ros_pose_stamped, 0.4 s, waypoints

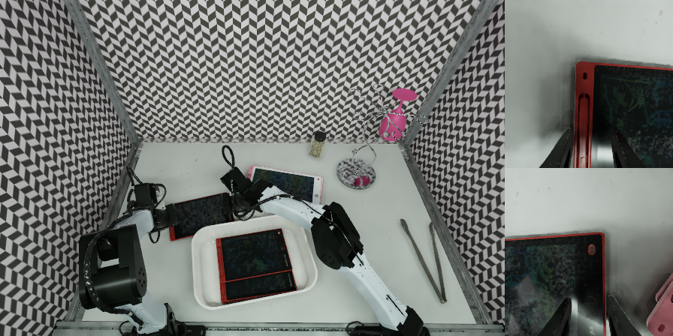R 410 164 20, 35 42 -84, 27 -90 -34, 33. L 356 357 24, 48 -7 -88, 30 -92 24, 34. Camera -120 75 882, 63 0 -77, 1 -100 0
right_pose: {position: {x: 0.4099, y: 0.1642, z: 0.0201}, orientation: {x: -0.954, y: -0.098, z: -0.202, w: 0.198}}
right_gripper: {position: 0.0334}
left_pose: {position: {x: 0.3562, y: 0.3568, z: 0.0240}, orientation: {x: 0.952, y: 0.180, z: 0.235, w: 0.081}}
left_gripper: {position: 0.0339}

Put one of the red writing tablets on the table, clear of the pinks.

right_pose: {position: {x: 0.4028, y: 0.1993, z: 0.0177}, orientation: {x: -0.940, y: -0.112, z: -0.214, w: 0.240}}
right_gripper: {position: 0.0332}
left_pose: {position: {x: 0.3658, y: 0.3400, z: 0.0197}, orientation: {x: 0.949, y: 0.143, z: 0.254, w: 0.118}}
left_gripper: {position: 0.0329}
